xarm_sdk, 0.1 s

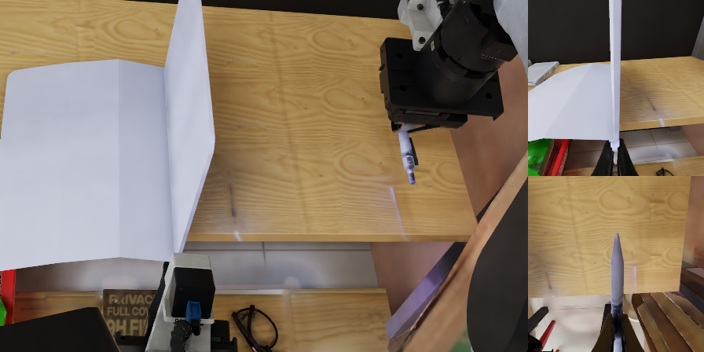R 416 -316 131, 18 -1 -98, -5 -100 0, 9. L 309 -106 32, 99 -6 -8, -6 -100 -4, 6. Camera -8 -17 683, 53 -23 -81, -11 -97 21
right.set_servo_cartesian([416.0, -316.0, 130.9, -179.8, -10.5, -2.9])
right.set_gripper_position(83)
left.set_servo_cartesian([309.5, -105.8, 31.9, -155.0, -84.7, -28.5])
left.set_gripper_position(58)

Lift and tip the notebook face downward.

right.set_servo_cartesian([416.0, -316.0, 130.8, -179.8, -10.5, -2.9])
right.set_gripper_position(28)
left.set_servo_cartesian([309.5, -105.9, 32.8, -98.5, -56.7, -86.1])
left.set_gripper_position(0)
